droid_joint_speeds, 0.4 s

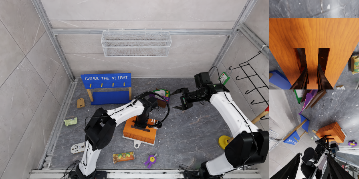R joints 6 89 83 -59 -42 76, 339 -156 242, 25 70 -67, -79 -26 -56, 64. L joints -47 118 94 -67 0 58, 271 17 71, 0 0 -100, -96 27 0, 20. Camera -121 65 891, 64 -1 -77, -1 -100 1

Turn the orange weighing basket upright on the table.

[0.00, 0.00, 0.00, 0.00, 0.00, 0.00, 0.30, 0.00, -0.01, 0.34, -0.36, 0.00, 0.00, 1.00]
